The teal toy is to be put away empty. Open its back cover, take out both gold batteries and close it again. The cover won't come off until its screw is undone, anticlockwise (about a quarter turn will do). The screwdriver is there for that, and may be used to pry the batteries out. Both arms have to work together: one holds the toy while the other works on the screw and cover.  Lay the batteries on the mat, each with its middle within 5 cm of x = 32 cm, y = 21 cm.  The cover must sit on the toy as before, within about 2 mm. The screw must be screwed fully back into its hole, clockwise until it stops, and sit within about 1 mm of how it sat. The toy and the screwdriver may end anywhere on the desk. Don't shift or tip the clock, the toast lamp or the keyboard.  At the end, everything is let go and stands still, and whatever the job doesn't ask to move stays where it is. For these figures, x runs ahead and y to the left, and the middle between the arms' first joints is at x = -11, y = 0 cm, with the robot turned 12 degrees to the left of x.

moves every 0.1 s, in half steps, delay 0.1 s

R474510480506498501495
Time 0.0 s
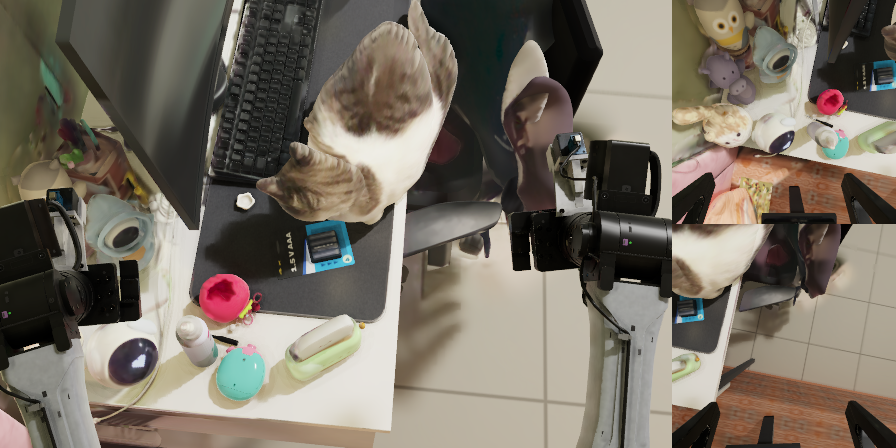C564 R571731359497588547599498510095 L433732342494590544600502509095

R447520459510498503495
R408534430520496506500
R387530418529498508500
R380532414536502509500
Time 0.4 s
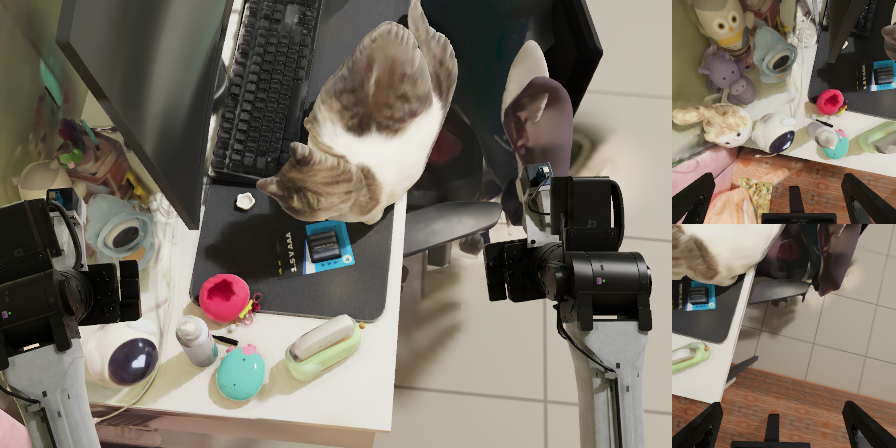C564 R560737350493587549598499517090 L433732342494590544600502509095

R385532421537510512500
R390534430536516514500
R397534434537526515500
R398534439538532517500
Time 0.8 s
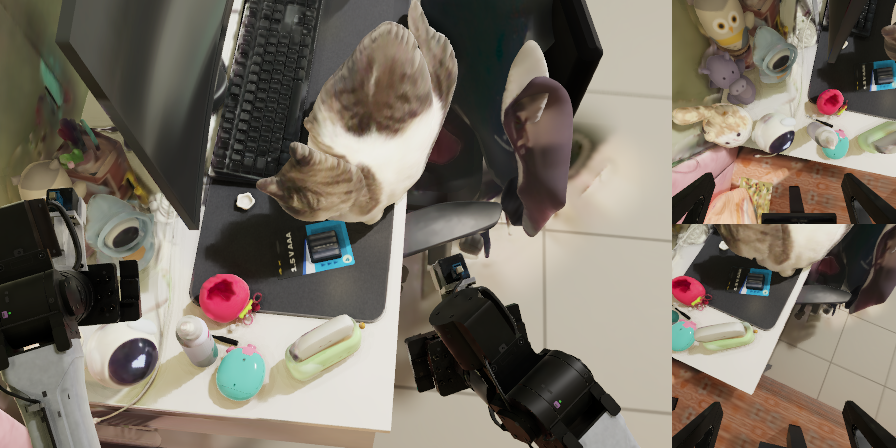C564 R536745330481579558594499534090 L433732342494590544600502509095

R400532440541536521500
R402542472543538522500
R398554502545534523500
R390564536545526527500
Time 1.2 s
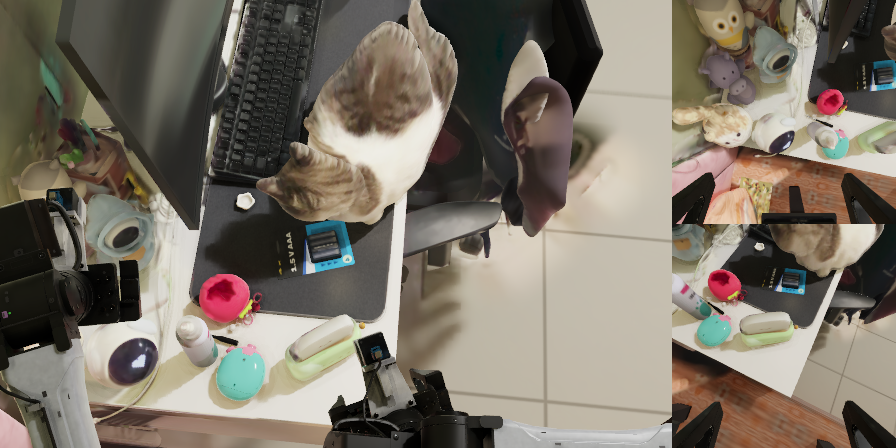C564 R516755318481571568595494532090 L433732342494590544600502509095

R372564545545514530500
R355566547543506531500
R345566549542500528500
R350572552543498526500
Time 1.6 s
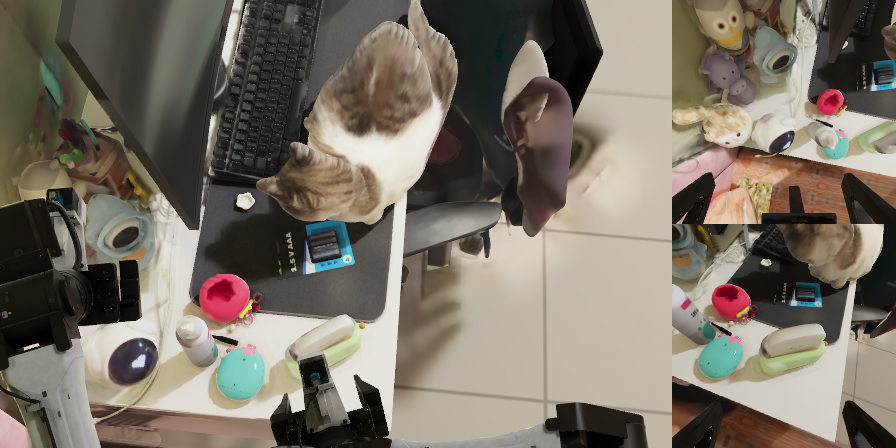C564 R497772322483557580597494525090 L433732342494590544600502509095

R359576552544498524500
R389568547538498522500
R414554541534498522500
R442522534528500521500
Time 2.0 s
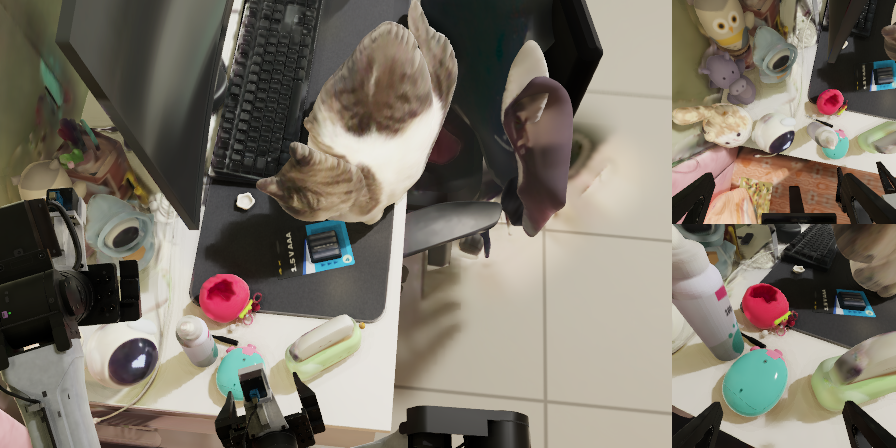C564 R478791328478544587596493528090 L433732342494590544600502509095

R460506527522502518500
R478490518518504514500
R491486513513506509500
R500488509512506504500
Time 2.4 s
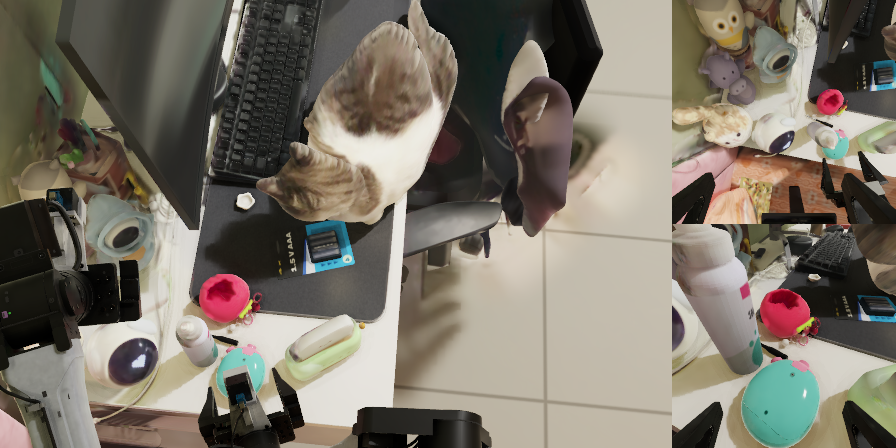C564 R471795331473536589596499529090 L433732342494590544600502509095

R504492509509506500500
R507496508507506499500
R508498506505506498500
R506498505505504498500
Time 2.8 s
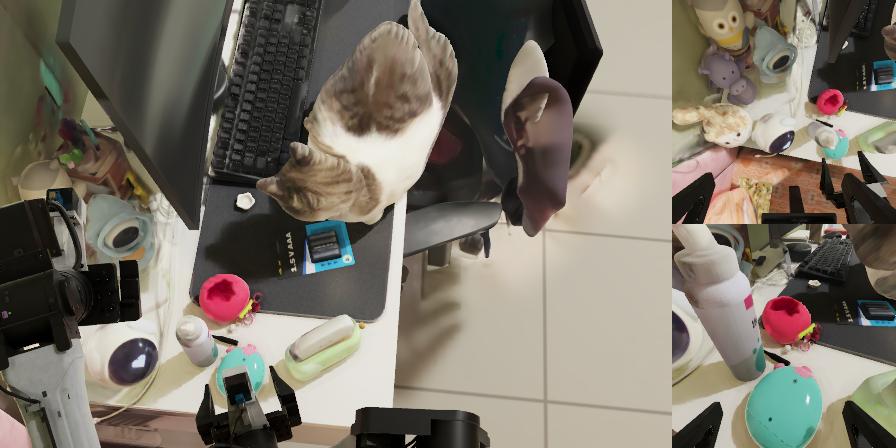C564 R471794332473533590596500528090 L433732342494590544600502509095

R504498505
R503500504
hold
hold
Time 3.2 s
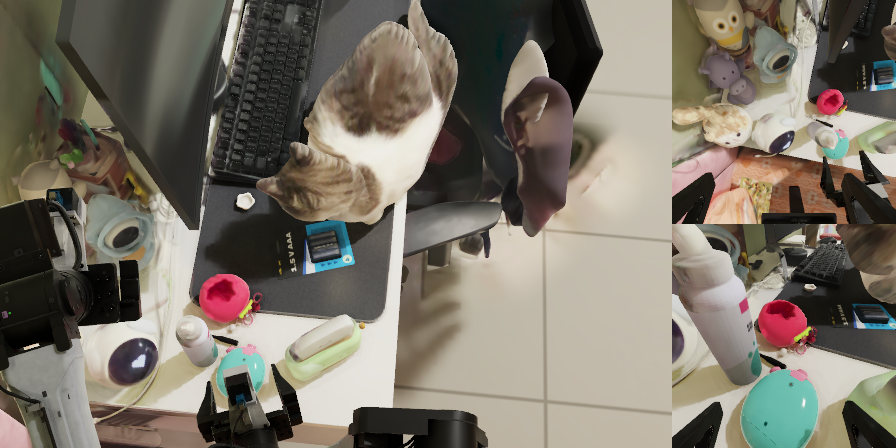C564 R471793332475531592596499527090 L433732342494590544600502509095

hold
hold
R500514504
R496524512
R495534513
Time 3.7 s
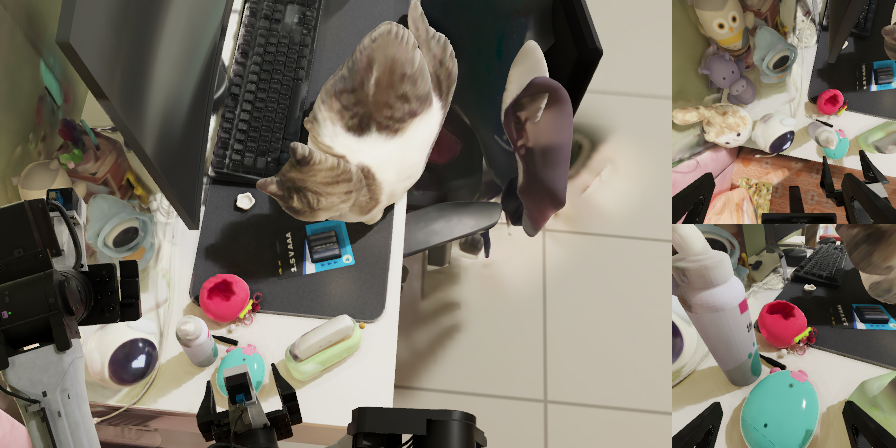C564 R471794333475531592596498527090 L433732342494590544600502509095

R495536511
R490528506
R489522503
R489518503496496503500
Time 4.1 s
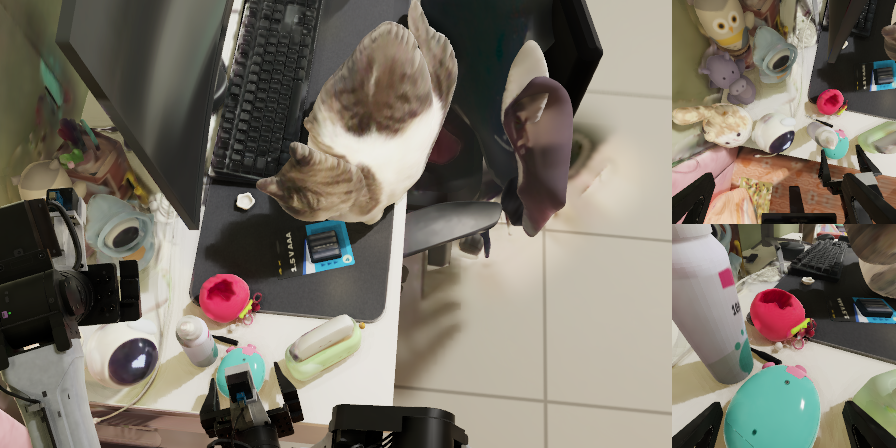C564 R472799335477531592597496525090 L433732342494590544600502509095

R490518502496496503500
R491520500496496503500
R489516499496496503500
R489512499495496504500
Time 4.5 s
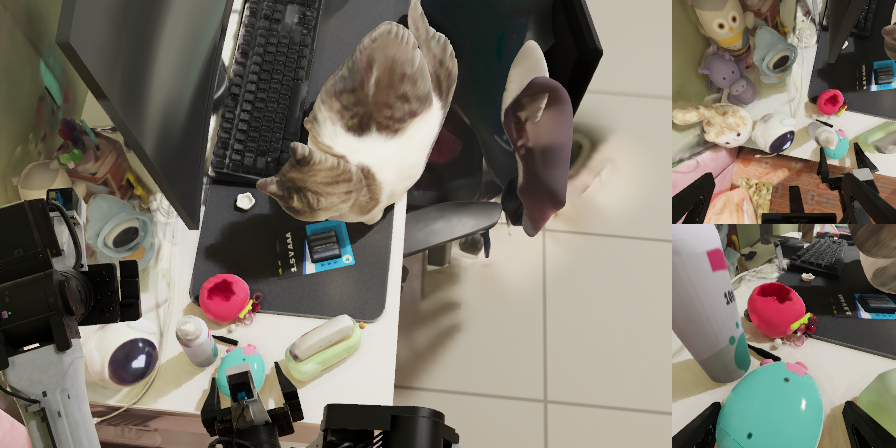C564 R472802336477530593597496525090 L433732342494590544600502509095

R489510499495496504500
R488508496495496504500
R488508496496494503500
R488506496496494503500
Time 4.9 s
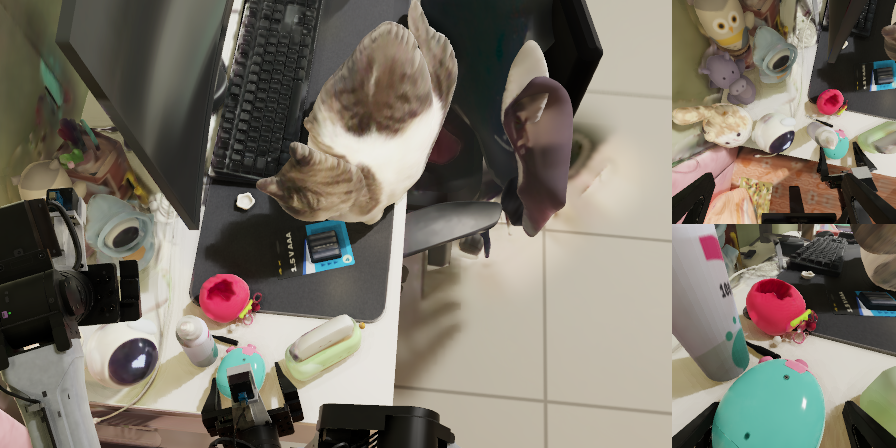C564 R472803336477530593597497525090 L433732342494590544600502509095

R488504496496494503500
R491504495495496502500
R493506496496496500500
R495506497
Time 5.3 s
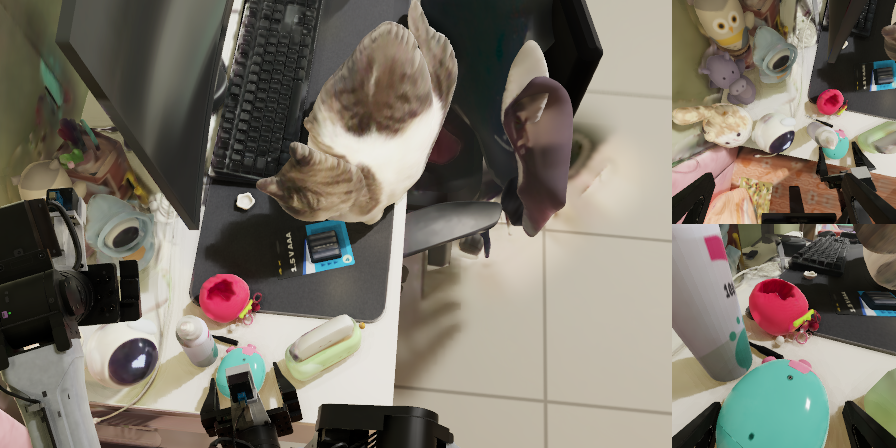C564 R471803336476530592597498526090 L433732342494590544600502509095

R495504497
R496502498
hold
hold
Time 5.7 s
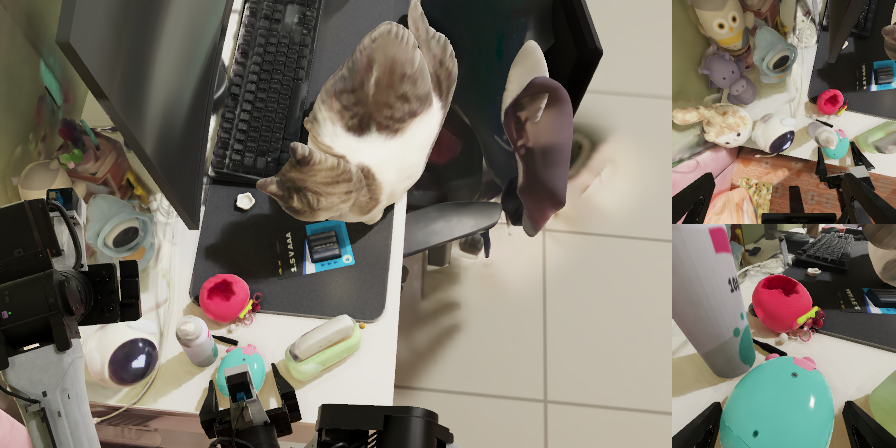C564 R471804336475532592596498527090 L433732342494590544600502509095

hold
R496500498500500500495
R494498499500500500495
R495500497500500500494
R496500498499500502494
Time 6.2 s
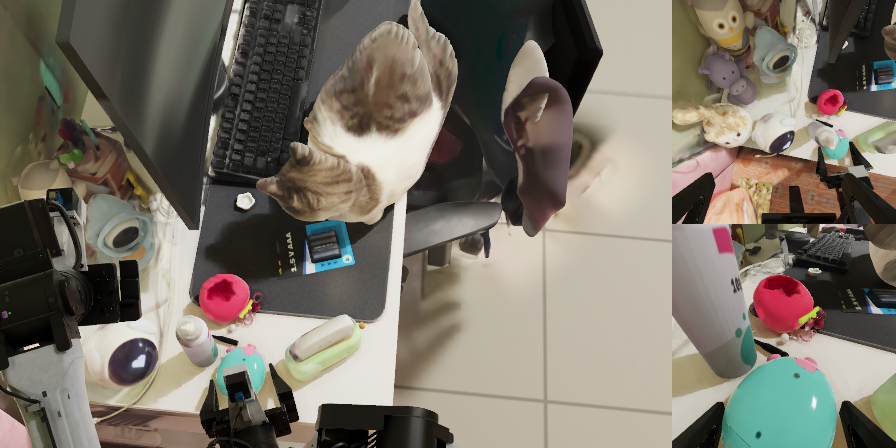C564 R470804336475532592596497527085 L433732342494590544600502509095

R498500499499500502494
R500500500501500503494
R500498500501500503494
R500498500501500503494
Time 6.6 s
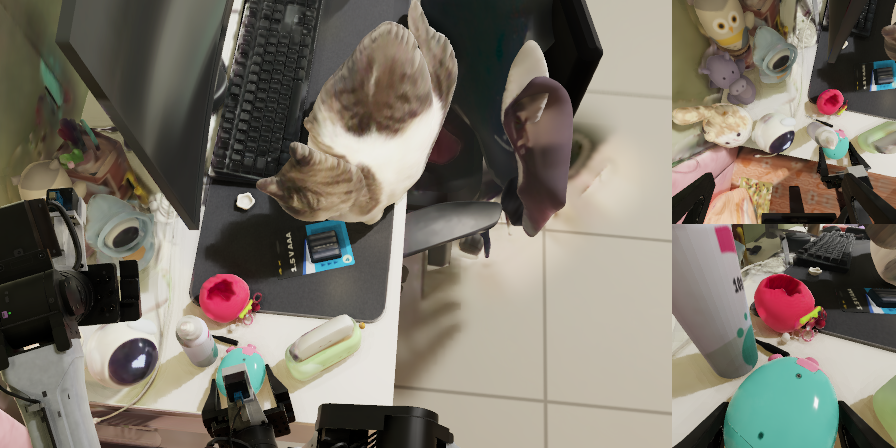C564 R470804336475532591596497527077 L433732342494590544600502509095

R500498500501502503494
R500498500501500503494
R500498500501500503495
R501498503501502503495
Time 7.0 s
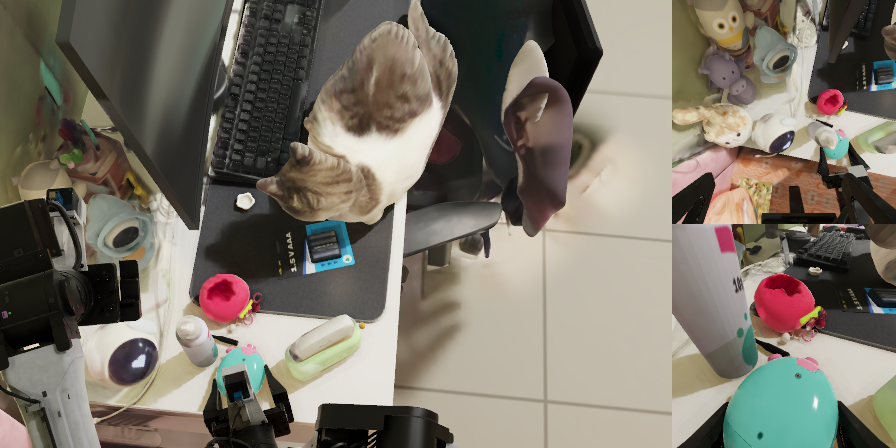C564 R470804336475532591596498527074 L433732342494590544600502509095

R502498501500502500507
hold
R505494496500498500500 L512508506497492501495
R506490492500494500500 L523516512496484500495
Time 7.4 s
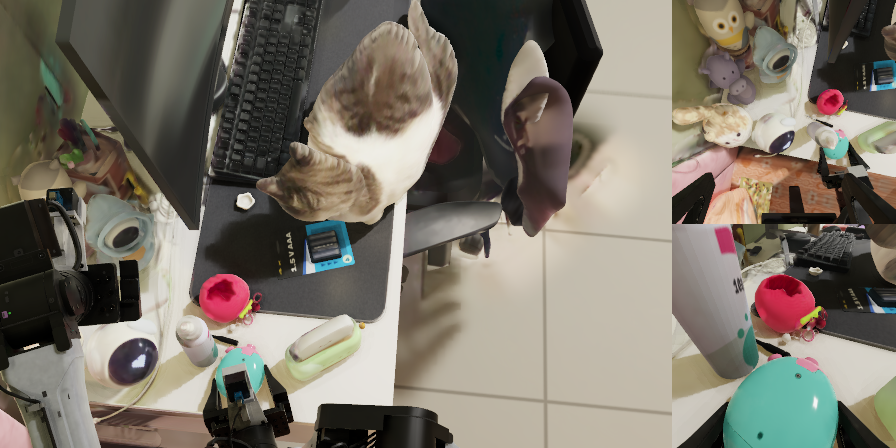C564 R470804336475532591596498527074 L433732342494590544600502509094

R515486479500490500500 L539530520491470500492
R521482463501488498500 L545540527489458499492
R525480446499484497500 L546546533488448501492
R524478436500484500500 L542548533489442503492
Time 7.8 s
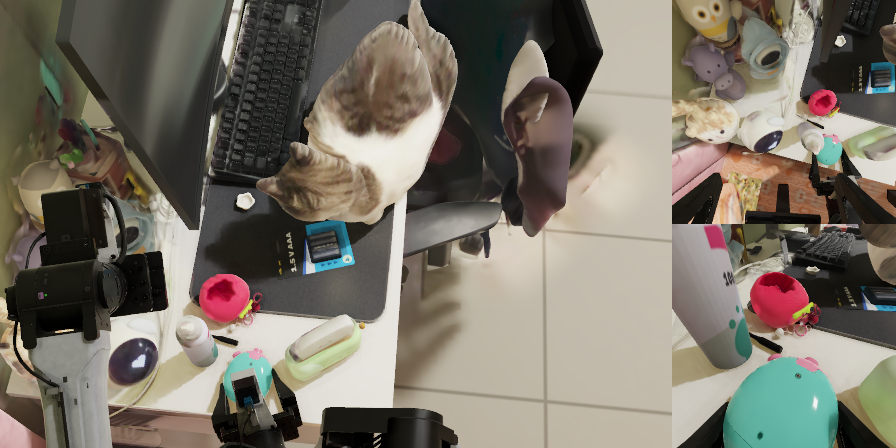C564 R473804333472532591595498530074 L442736345491592539599502517083

R533478436501488503500 L541546530491438504492
R540476439500494504500 L537544528494436508492
R553476453 L538542526495436509492
R564478463502504505500 L538538526497436510492
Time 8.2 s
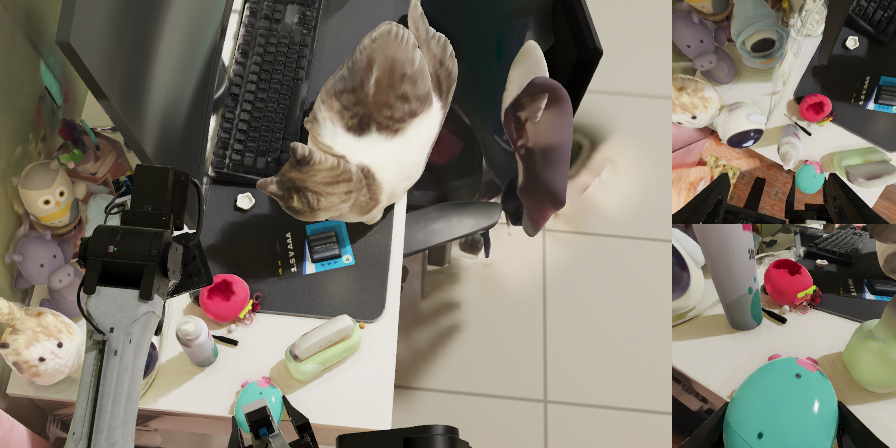C564 R478804322465534587592497539074 L452745351482594529592506539071

R575478480504506505500 L536536523499436511492
R580480489504508505500 L532534516500438513492
R580478501506508505500 L523546503501438516492
R578478506506508505500 L518554491500440518492
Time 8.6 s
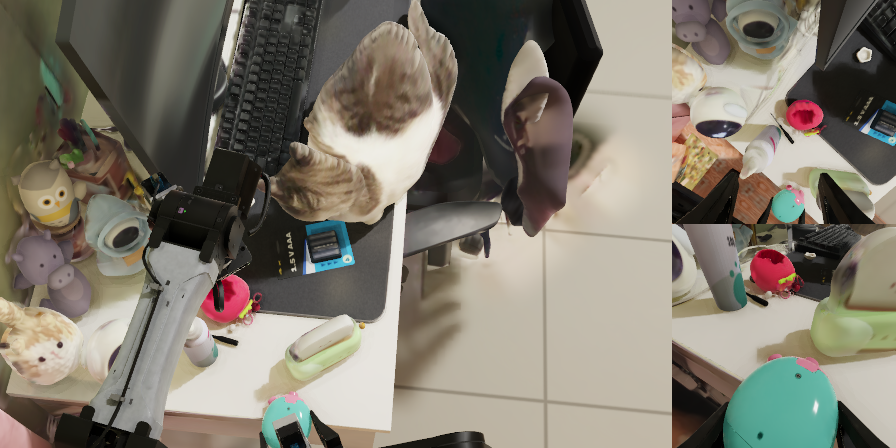C564 R489804317464535587592497539074 L460753357472594522579509561059

R578478515506506505500 L513560484502442519492
R573478519506504505500 L510570480498442521492
R568480526507504508500 L510574480500444522492
R559482530506504510500 L512574481499444524492
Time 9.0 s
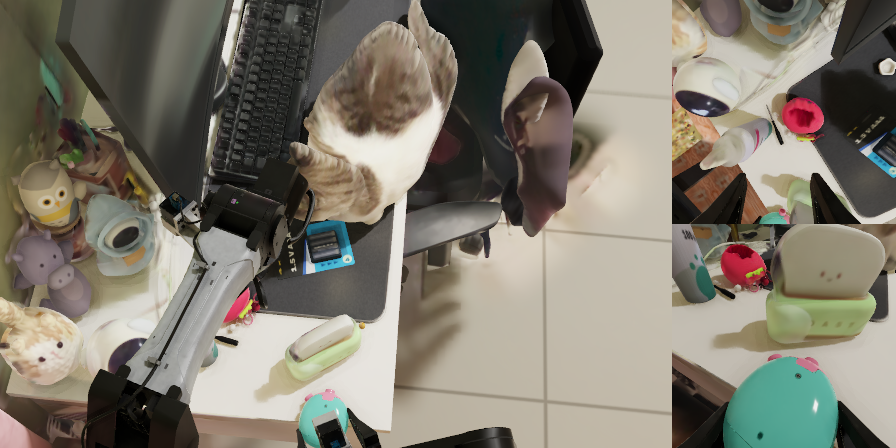C564 R502804319466535587592496538074 L466763357463592514560513579047

R543482531506504510500 L510574480502446526492
R532486530504500509500 L510570480504448527492
R514488521503498508500 L500574478503460524492
R504490513501496507500 L489570477502472519492
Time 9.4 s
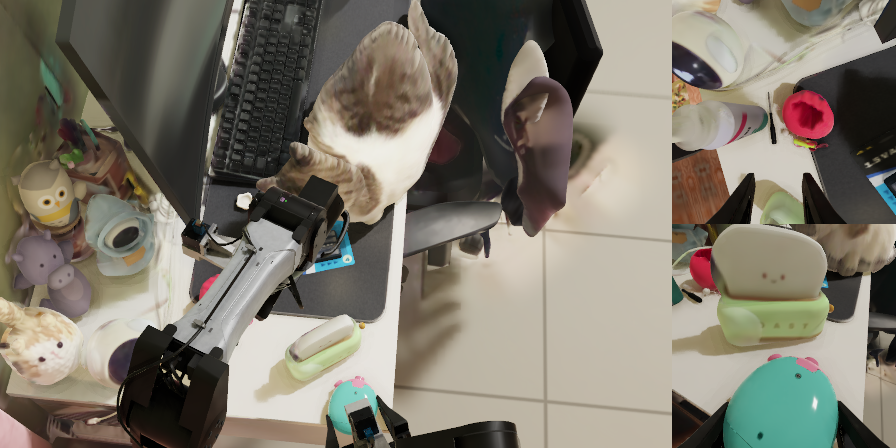C564 R512804324468533589594496535074 L471776356453588504538516591035

R495488506501496507500 L482562478501480516492
R495490504502496505500 L483550485501488512492
R498494504 L486542488499492511493
R501496503 L486536488497496510500
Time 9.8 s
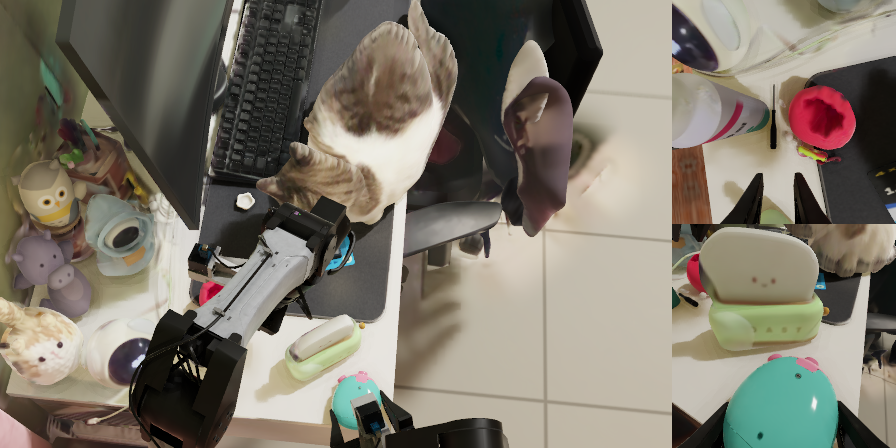C564 R512803325466532588593498536074 L470785354450587501528515595023

R499496502 L484532487496498512500
R497496501 L483526485495500511500
R500498500 L483522485494500512500
L483520485492500512500
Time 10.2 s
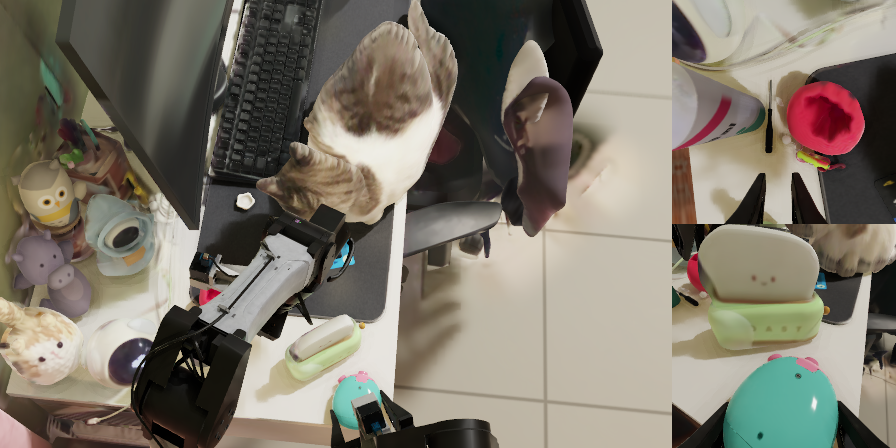C564 R512804325466532588593498537074 L470790354451587501527514595021

R502498501 L481522484492500512500
L480520481492502512500
L480514481492502512500
L481508484492500512500
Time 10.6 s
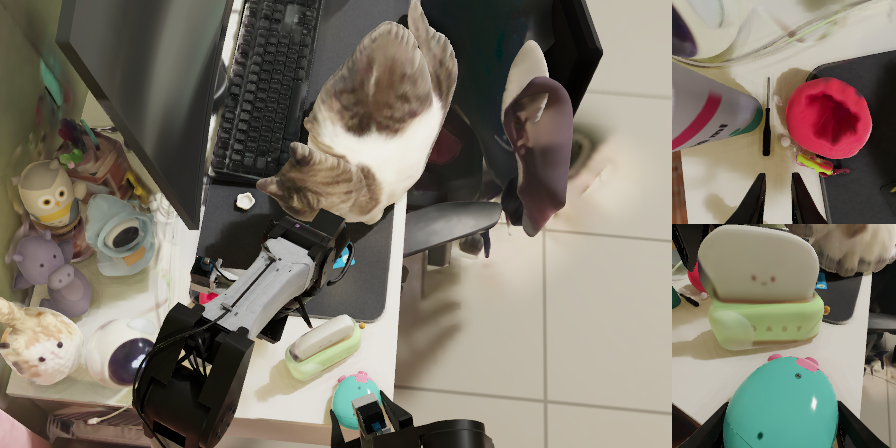C564 R512804325465532588593499537074 L470793353451587502527513595021

L483502485492500512500
L482502482492502512500
L482502482491502513500
L482502482491502513500
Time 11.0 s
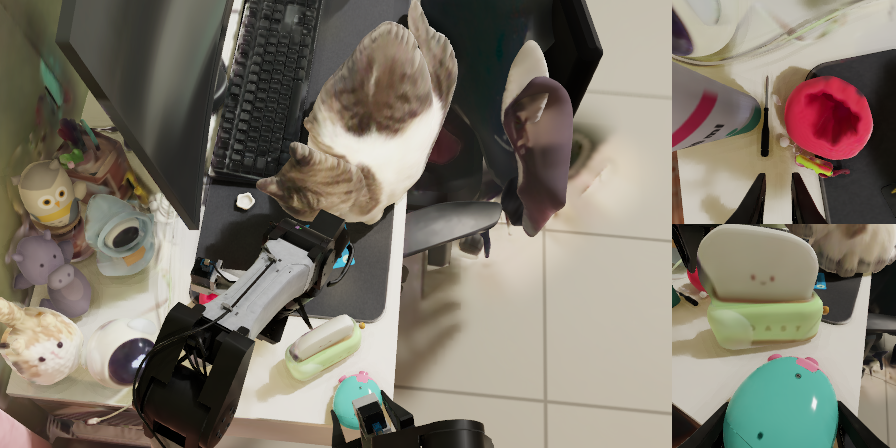C564 R513804325465532588593498537074 L470794354451587502527513595021

L484500483490500511500
L489498483491500509500
L491496487493500505500
L496496491
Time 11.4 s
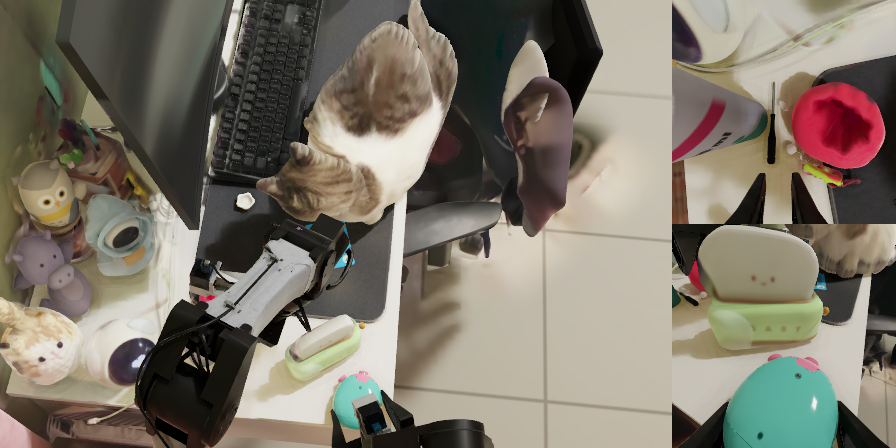C564 R513804325465532588593498537074 L468794352447585500526517595021

L498498495
hold
hold
hold
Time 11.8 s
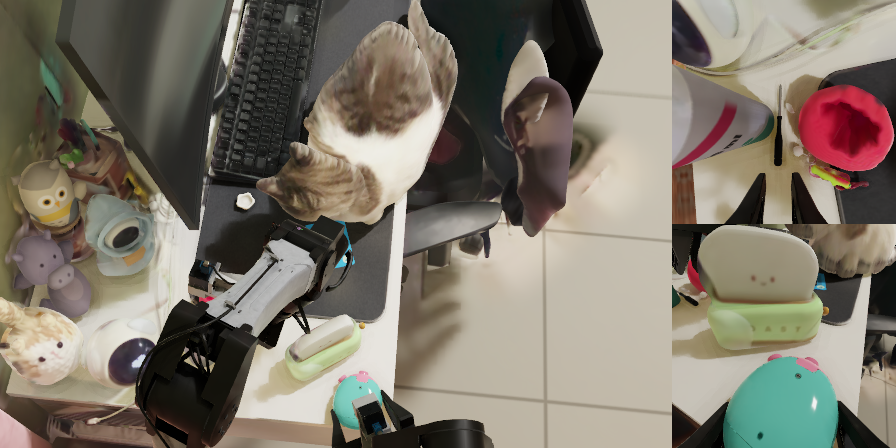C564 R513804325465532588593498537074 L468794351446584498526519595021

hold
R498500499499500502514 L500506500
R498500499499500502511 L496512498
R500498500500500500506 L495520497498502499500
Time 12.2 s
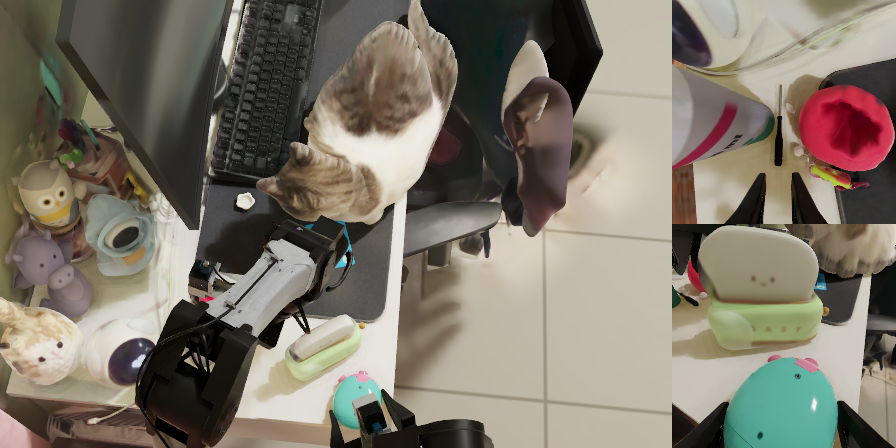C564 R513803325465531588593498537082 L468794351446584498526519595021

L494528499
R503498499500510500500 L494530504501504498500
R506500496499520497500 L494532504
R509502496499530497500 L495530509
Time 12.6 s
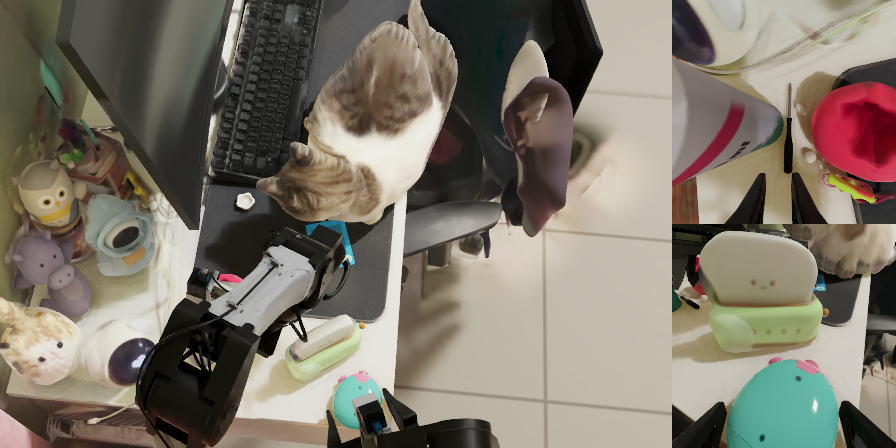C564 R512802325466531589594501535085 L466797348445583496526522594021

R516508495500532491500 L496528512
R533516497502532483500 L496526516
R541514499503524481500 L497520514
R539510498504528484500 L495518515
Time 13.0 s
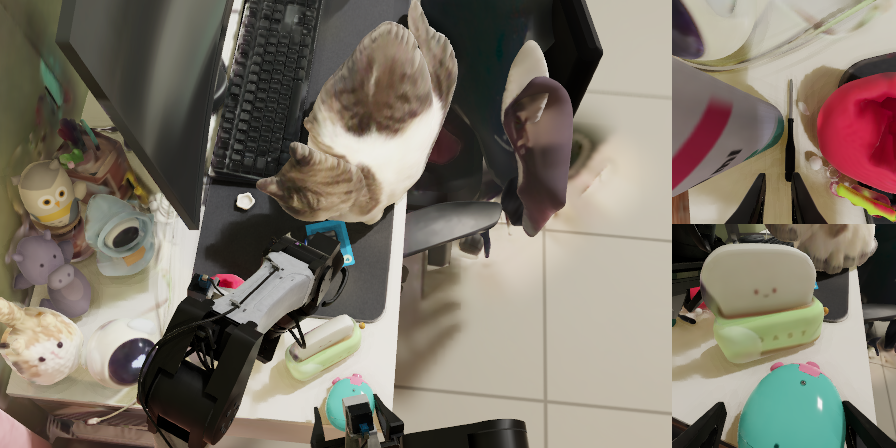C564 R509802324478532592597506522085 L466801348445583496527522594021

R536510496504534484500 L495518513
R527504496505536485500 L494518512
R535500498505536485500 L496518512
R547496501506524483500 L496514512
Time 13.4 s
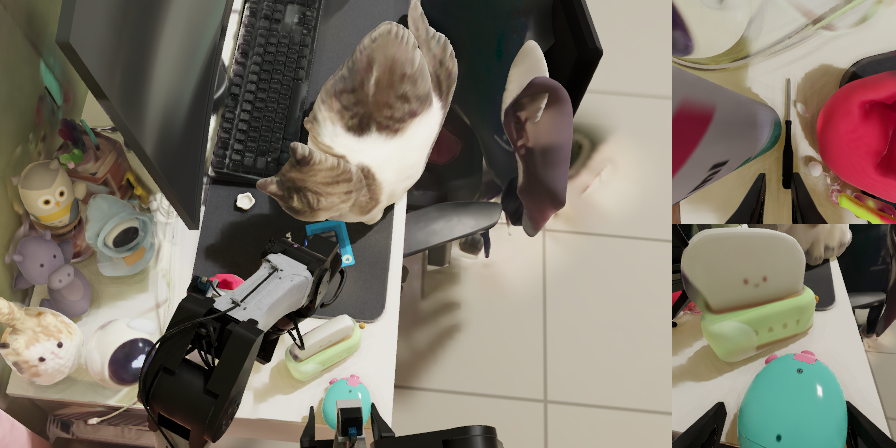C564 R507804323492534594600506506085 L465803348445584497527522594021

R545496500506514483500 L498512513
R540496500504508484500 L498508513
R528498498504504484500 L496508512
R519498498504500484500 L496506512
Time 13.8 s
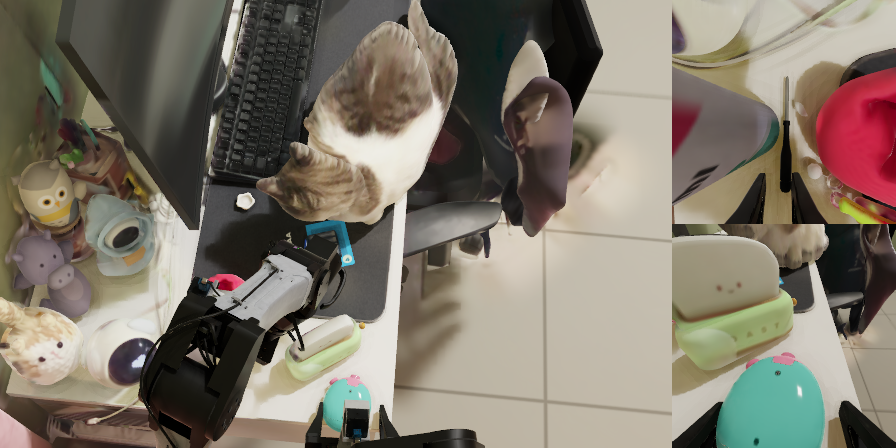C564 R511803324501532595600506497085 L465804348445584497527521594021

R516500499502500483500 L496506512
R514498498501500485500 L498504508
R512498499502500487500 L500504504
R507498499500500491500
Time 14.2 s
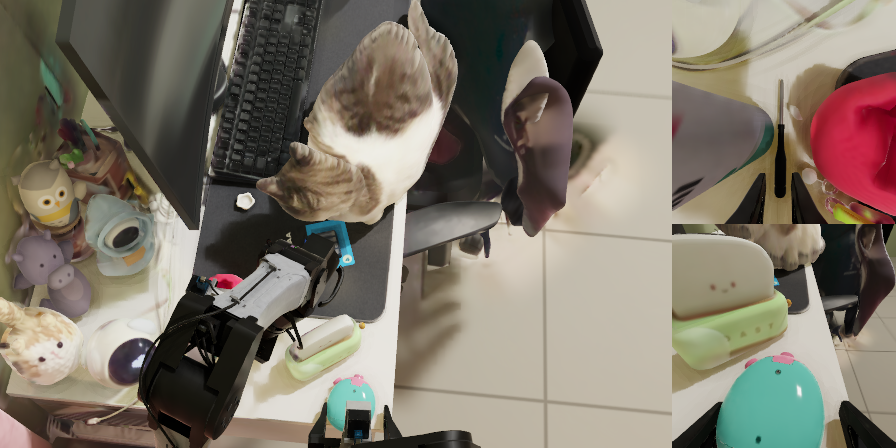C564 R512803324502532595600502497085 L465804349446584498528520594021

R504500500
hold
hold
hold
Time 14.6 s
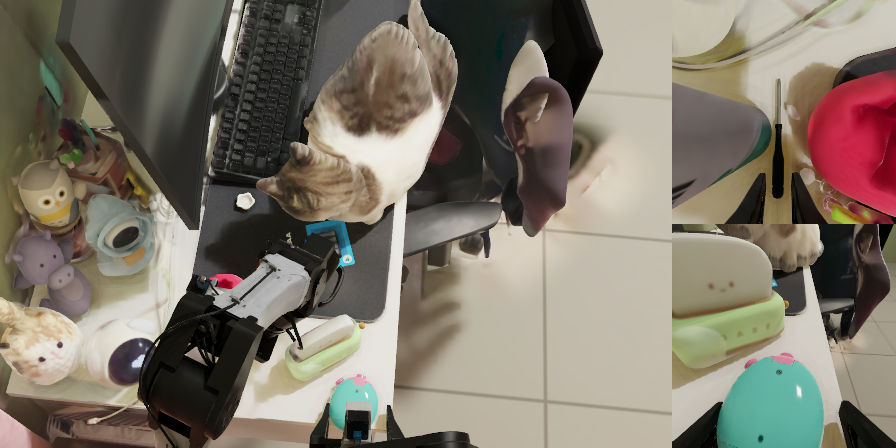C564 R513803324503531595600499497085 L465805350446584499528520594021

hold
R495504497499500502495 L497500501497500501495
R491504495499500502495 L495502502497500501495
R490506493 L495500502500500500492
R491506491 L497500501500500500495
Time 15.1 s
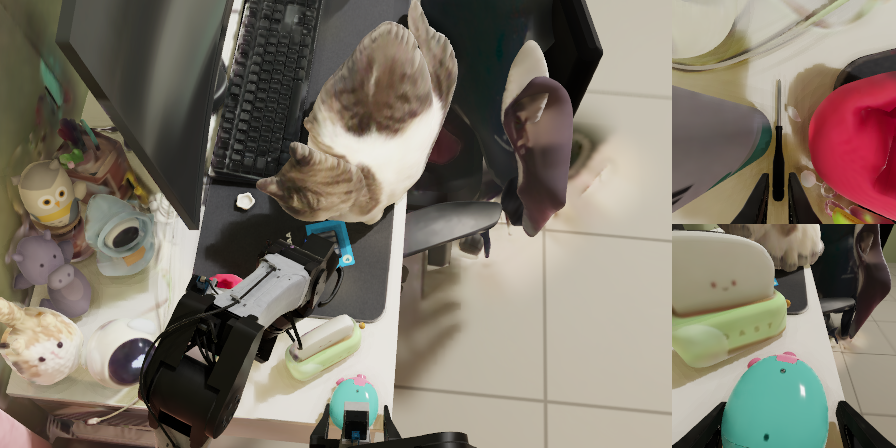C564 R512803323503531595600499497080 L465805350446584498528521594015

R495504493
R497502496
hold
hold
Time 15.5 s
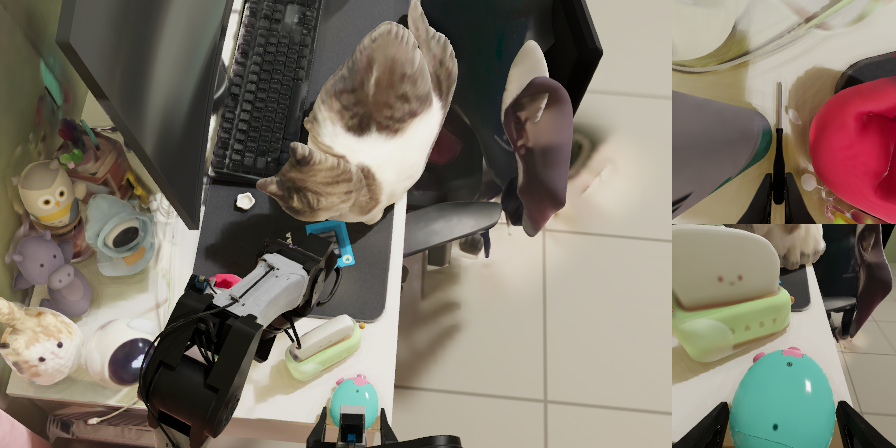C564 R512804323503531595600498497080 L464805350446584498528521594011

hold
hold
R499500497501500503495 L502498501500500500495
R500500496500500500495 L502498501500500500495
R499500497500500500494 L502498501500500500495
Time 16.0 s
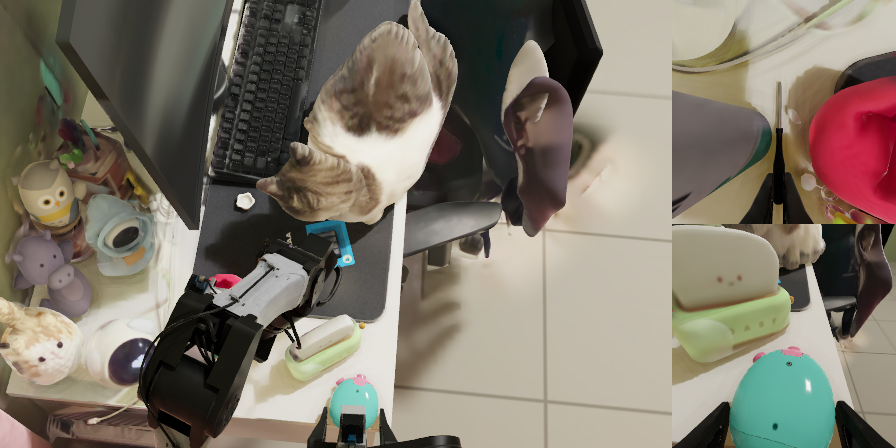C564 R511804322503531595600499497077 L464805350446584498528521594009

R501500498500500500494 L502498501500500500495
R500500500500500500494 L504490500500500500495
R500500500500500500494 L508482502500500500507
R500500500500500500494 L515460501500502500500
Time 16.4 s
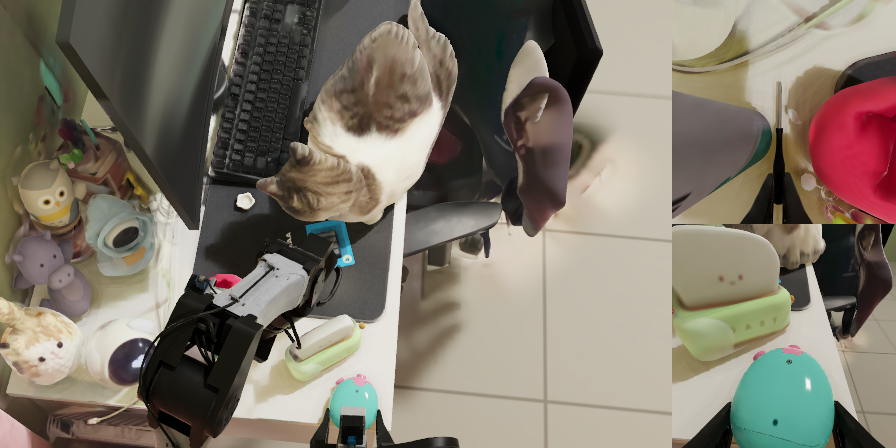C564 R511804322503531595600499497070 L464805350446584498528521594008

R500500500500500500495 L521442502500504500500
R500500500500500500495 L530420502501510498500
R500500500500500500507 L532406498502514496500
R504498500 L527414491505524491500
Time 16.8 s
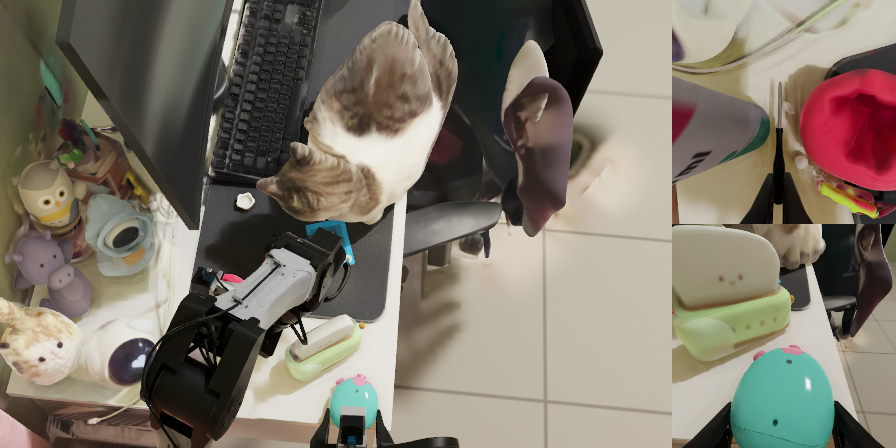C564 R511804322503531595600499497069 L467800350445584499531522593009

R506494501 L520428483507536486500
R515494501 L515450474508546484500
R521494502500498500500 L517468475509552482500
R529494501 L525478486514556480500
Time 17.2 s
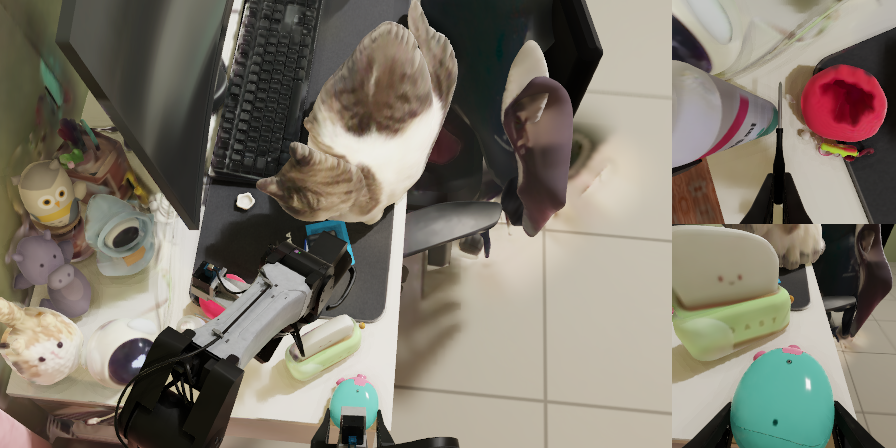C564 R512804322503531595600499497069 L469790347450586510547518586009

R528494503 L530482495517558480500
R520496501500496504500 L533482497520560479500
R515498501499496506500 L537482498522560480500
R508500502499496506500 L535494493516566481500
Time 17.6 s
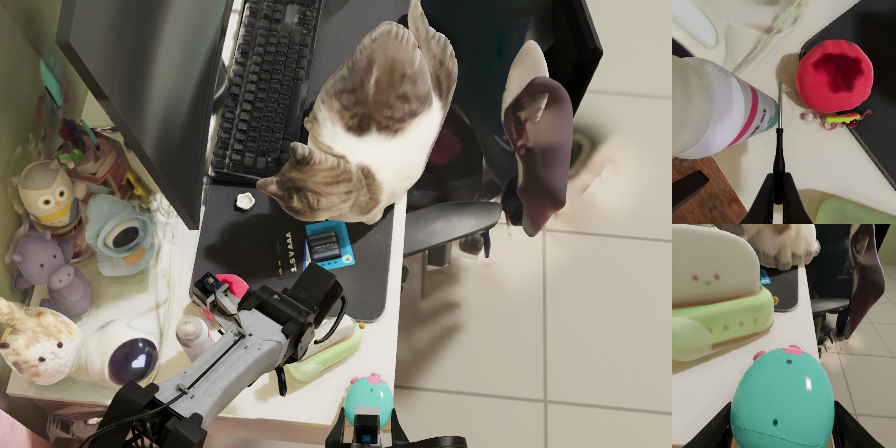C564 R517804322503531595600497498069 L470788342460588526570510571009

R502502501 L532504490511570483500
L528514485507576486500
L531516484507578486500
L531514484509580487500
